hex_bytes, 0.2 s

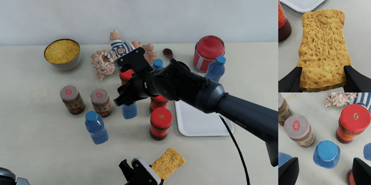R -21 494 341, -39 78 49, 79 1 61, 65. L 50 626 125, 61 58 54, 66 0 -75, 44. Camera 702, 0 84 55, 100 0 0

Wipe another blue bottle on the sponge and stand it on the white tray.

807801800800800800572800800800800800800FFF
